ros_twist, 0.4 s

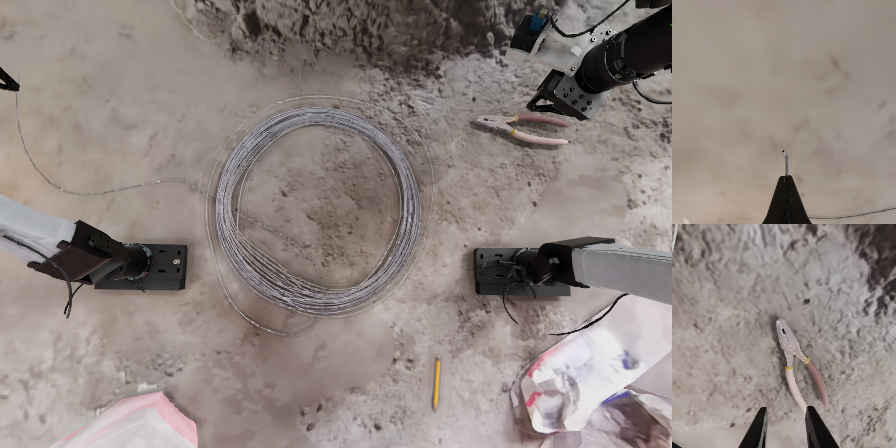R 283 -350 152, 19 4 -98, 84 -52 14, 29. L 347 634 90, -1 -3 -100, -9 -100 3, 1. Camera 40 -25 559, 8 2 -100, 1 -100 -2

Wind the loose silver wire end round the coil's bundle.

right_twist: {linear: {x: 0.000, y: 0.000, z: 0.000}, angular: {x: 0.00, y: 0.00, z: 0.00}}
right_gripper: {position: 0.030}
left_twist: {linear: {x: 0.019, y: -0.119, z: 0.002}, angular: {x: 0.00, y: 0.01, z: -0.36}}
left_gripper: {position: 0.000}
